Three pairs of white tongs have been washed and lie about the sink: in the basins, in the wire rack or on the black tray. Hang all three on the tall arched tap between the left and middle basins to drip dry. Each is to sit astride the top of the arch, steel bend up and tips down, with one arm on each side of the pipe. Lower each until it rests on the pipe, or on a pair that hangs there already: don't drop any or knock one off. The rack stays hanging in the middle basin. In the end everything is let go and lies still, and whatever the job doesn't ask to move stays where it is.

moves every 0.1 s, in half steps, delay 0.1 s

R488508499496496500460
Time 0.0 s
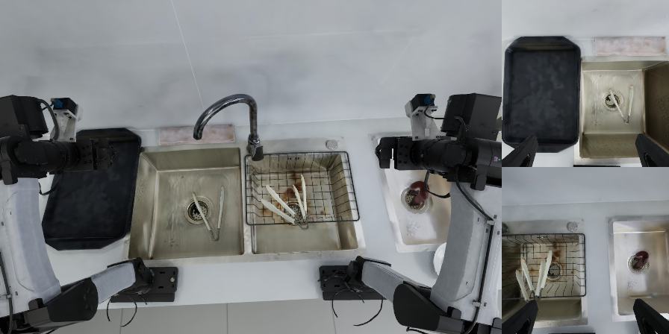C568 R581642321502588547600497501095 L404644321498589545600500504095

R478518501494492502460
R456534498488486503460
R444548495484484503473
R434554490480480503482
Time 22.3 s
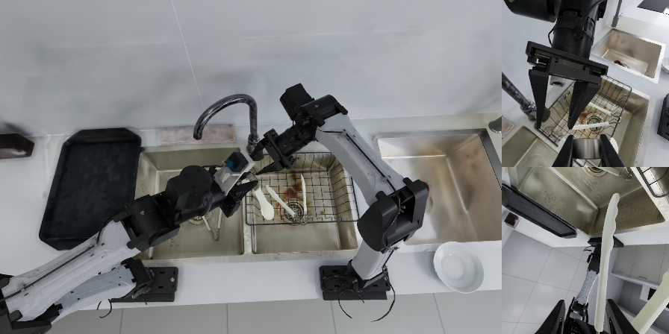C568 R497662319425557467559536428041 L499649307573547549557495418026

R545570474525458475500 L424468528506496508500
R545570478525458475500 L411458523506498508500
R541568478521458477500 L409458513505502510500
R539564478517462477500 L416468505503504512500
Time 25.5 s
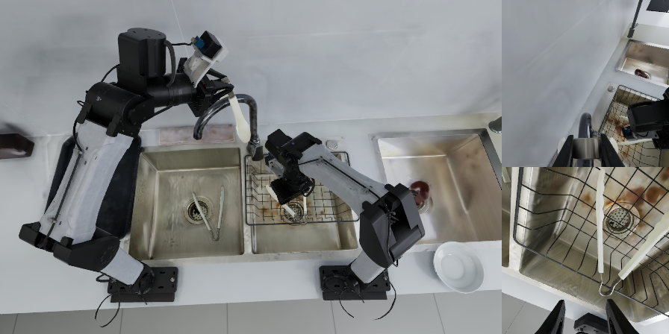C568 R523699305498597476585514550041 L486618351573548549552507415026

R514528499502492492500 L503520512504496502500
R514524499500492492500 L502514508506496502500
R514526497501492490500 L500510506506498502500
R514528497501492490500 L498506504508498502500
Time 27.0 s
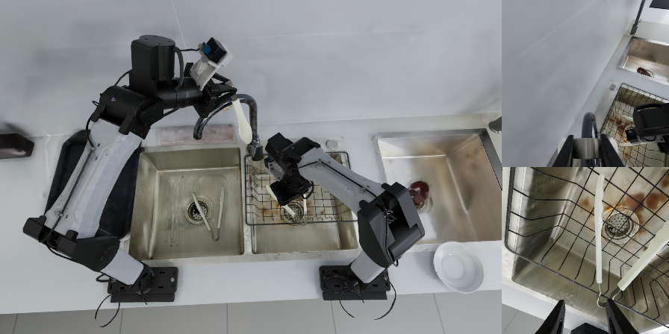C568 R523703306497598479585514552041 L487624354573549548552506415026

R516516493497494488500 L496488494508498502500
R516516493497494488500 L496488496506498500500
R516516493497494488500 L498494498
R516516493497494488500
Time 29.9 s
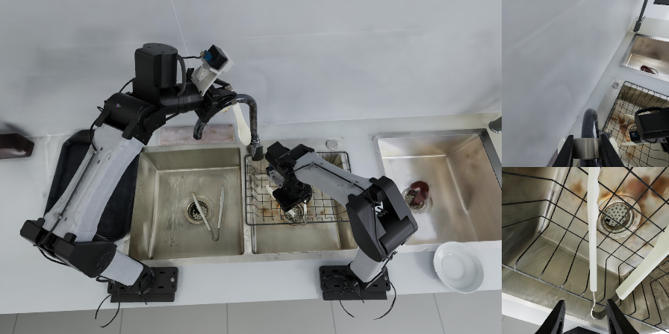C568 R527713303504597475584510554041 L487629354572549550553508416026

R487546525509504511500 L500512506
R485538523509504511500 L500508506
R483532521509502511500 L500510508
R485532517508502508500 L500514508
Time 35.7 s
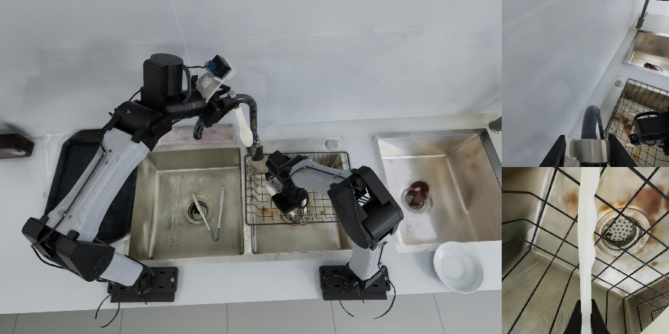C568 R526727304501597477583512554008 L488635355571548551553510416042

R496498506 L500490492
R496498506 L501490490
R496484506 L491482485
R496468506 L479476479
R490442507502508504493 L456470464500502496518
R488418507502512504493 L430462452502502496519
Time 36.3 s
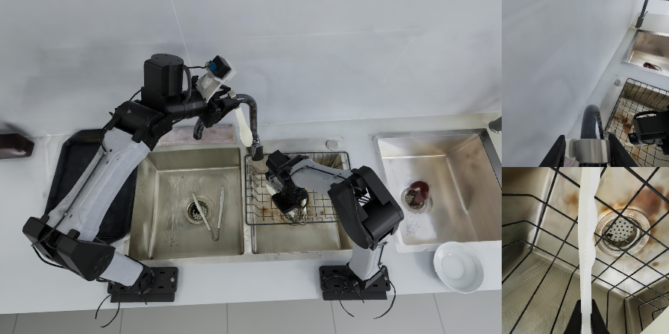C568 R526726305500597477584512553008 L487635355571549550553509416046

R480416505500520506493 L417456437504504496510
R478428497496528506493 L418446425506508494500
R481448487490530505493 L432450422508512492500
R481456483488532505493 L432458424508512492500
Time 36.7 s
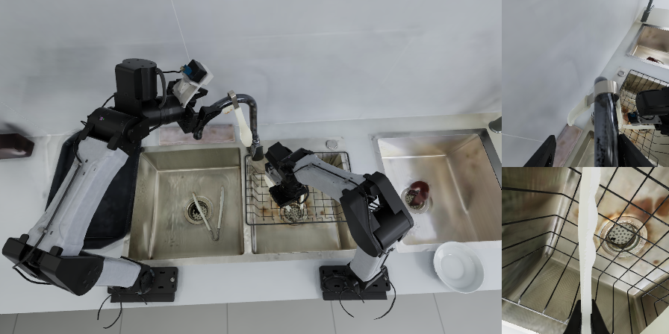C568 R521718307493598480588515544008 L473634350568552552557509418060

R475454487488534507493 L434468424506512492500
R472450490490534507493 L442472423504514494500
R468446494489534509493 L451476413507516490500
R468444492489536509493 L457480404507518486500
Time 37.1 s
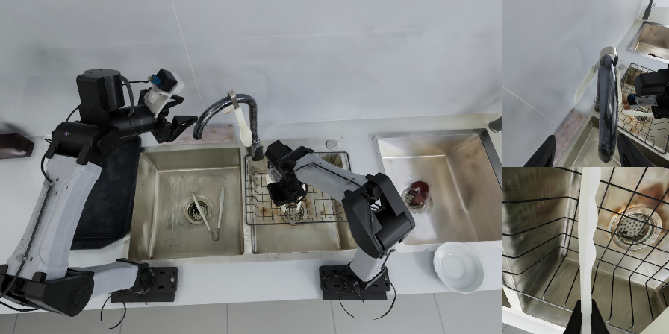C568 R518715307486596476594521527008 L460633344567551554558509419060

R472446490489534509493 L465484402507520484500
R470444490487534509493 L503482400509526478500
R470444492485534509493 L541488400512532471500
R468446494487532509493 L559492405512532469500
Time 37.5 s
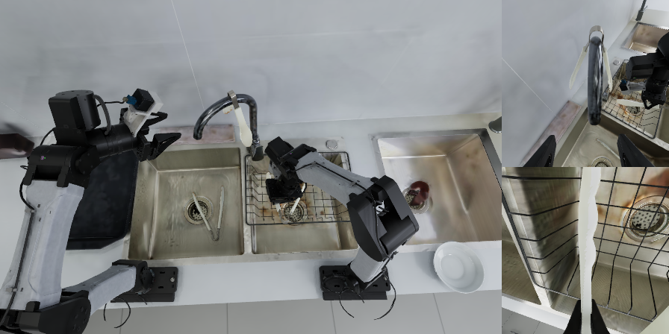C568 R513710307477594475596526509008 L453635333570549552556506418060

R468444494487532509493 L571484412514532465500
R468442494485534509493 L576472420518532463500
R466442494487532511493 L574472424516530463500
R458438496485536513493 L572470428516530463500
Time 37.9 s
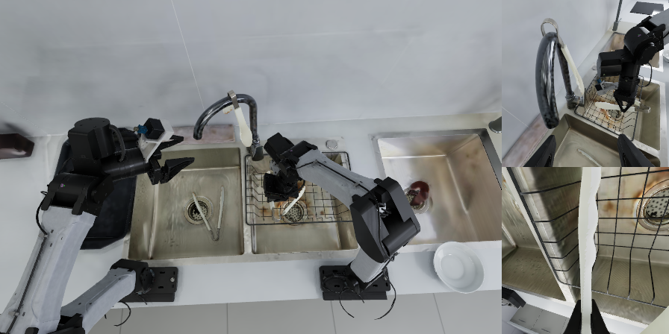C568 R509706308469591474595530490008 L462641321581540543547500412060

R452432497483540515493 L566468429516530463500
R442426503481544519493 L555464437516526467500
R438420505481546521493 L545462442514524471500
R440416505479546523493 L531456454513520475500
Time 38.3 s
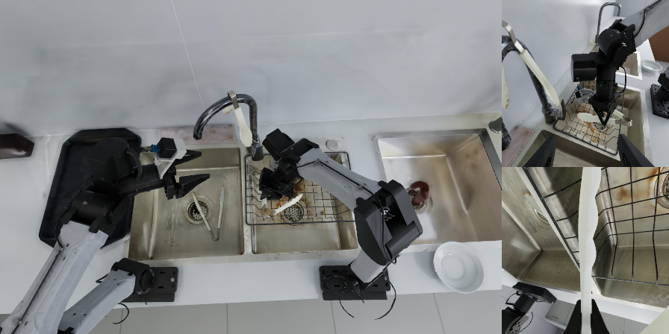C568 R503700309458587474589533467008 L472644313589530535538495407060

R440412505477544523493 L522460457513518479500
R441402509475542525493 L516462463513514483500
R441394513475542527493 L512466465511514487500
R447384515474538529493 L510466468511512489500
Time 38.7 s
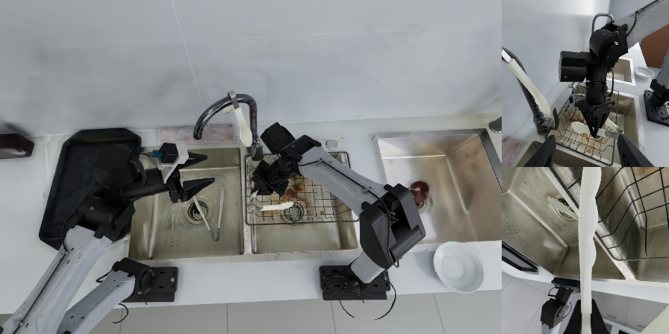C568 R496691311444579475575535443008 L474643311592524532535495406060

R453378515474536531493 L506470470511512491500
R465398512481526525493 L506472470509512490500
R471400512479524525493 L506472470509512490500
R477402513479522523493 L506474470508512492500
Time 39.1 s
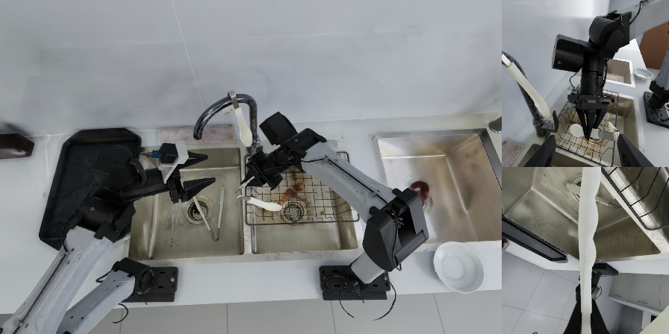C568 R490679314432570477560534427008 L475643311592522532534495406060

R477400515481520523493 L506474470508512492500
R479406509485516523493 L506474470508512492500
R484416505487514521493 L506474470508512492500
R488424501489510517493 L506474470508512492500
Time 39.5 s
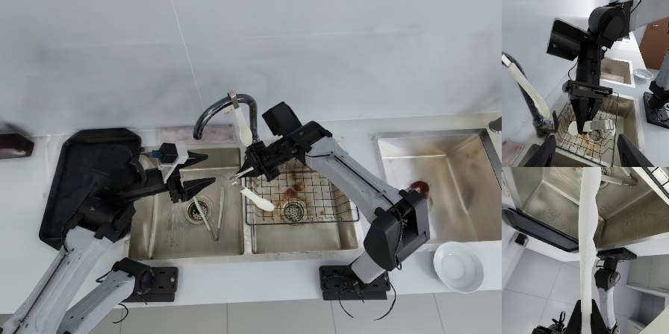C568 R487670317424562478548529417008 L475642311592522532534495406060

R490426503493508518493 L506474470508512492500
R490434501499504514493 L503478474508510492500
R492442498499504514493 L503486482506508494500
R492444498499502514493 L502496492
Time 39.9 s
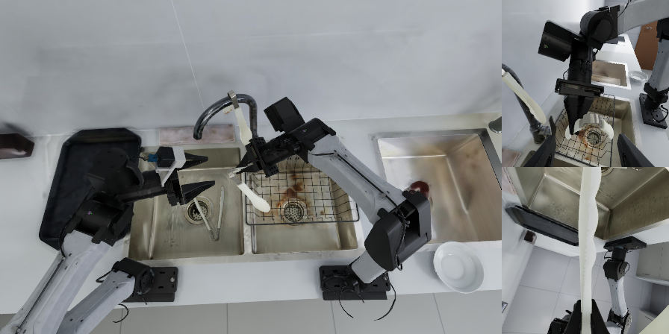C568 R486666319421557478542526413008 L475640308594519530531498405060

R492440500499504516493
R494444500501502514493
R494450500503502514493
R494456498503500514493
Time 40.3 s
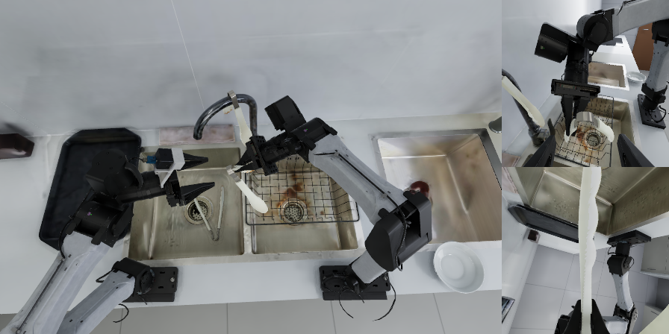C568 R485664319419554479539523411008 L475639307594517528529498404060

R496462496505500512493
R498468494505498510493
R498472492504498508493
R500474492504498508493
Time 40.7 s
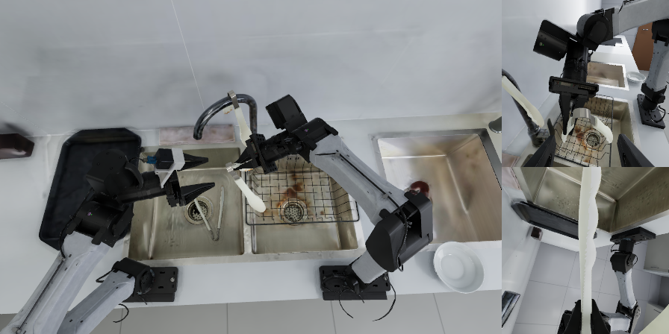C568 R485663320417552480537524410008 L475639307594517528529498404060

R501476490504498508493
R501476490504498506493
R501474490506496506493
R501470490506496506493
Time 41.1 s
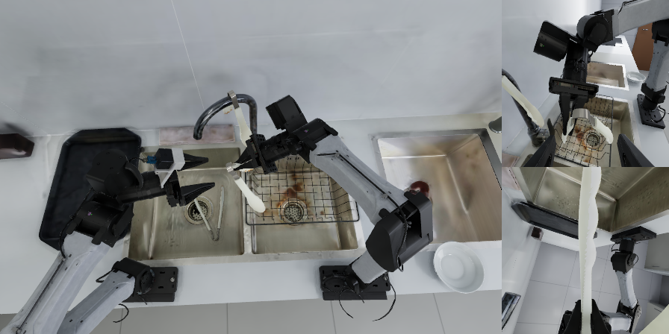C568 R485663320417552479537523410008 L475639307594517528529498404060

R501472490506496506493
R501470490506496506493
R501472490506496506493
R501472490506496506493
R501470490506496506493
R501472490506496506493
R501470490506496506493
R501472490506496506493 L512502505498500498500
R501472490506496506493 L524506509498502496500
R501470490506496506493 L537508514498504496500
R501470490506496506493 L537506520
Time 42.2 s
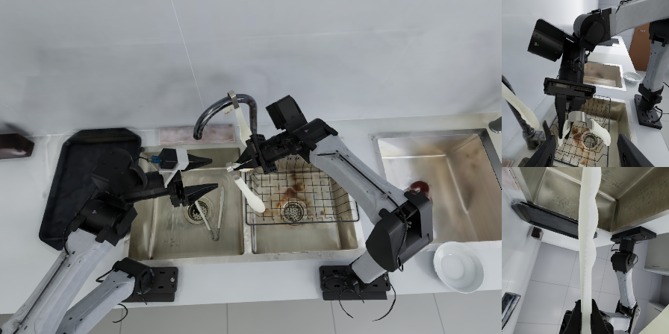C568 R485663320417552479537523410008 L478640307595517525526496404060

R501472490506496506493 L533500520502498494500
R501472490506496506493 L521494519504496494500
R501472490506496506493 L515492517504494496500
R501470490506496506493 L515490517504494498500
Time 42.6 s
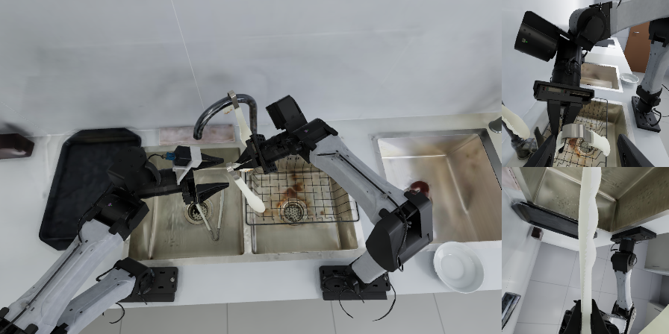C568 R485663320417552479537523410008 L484642308596516522523494403060

R501470490506496506493 L515492515504494498500
R500474492506496506493 L515492517504494498500
R500476492506498506493 L513490517504494498500
R500478492506498504493 L513490515504494498500
